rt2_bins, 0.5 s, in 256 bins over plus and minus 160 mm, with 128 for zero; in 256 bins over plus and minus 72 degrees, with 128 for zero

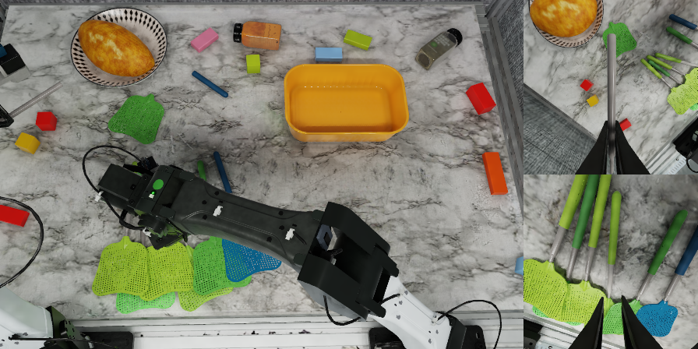R 216 130 54, 14 8 -99, 49 -87 0, 21. L 362 402 193, 20 -26 -94, -77 -64 1, 8. Camera 6 -4 850, 36 -2 -93, -2 -100 2

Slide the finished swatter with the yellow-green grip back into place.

0 133 132 121 128 128 125 193 128 128 128 128 128 128 255
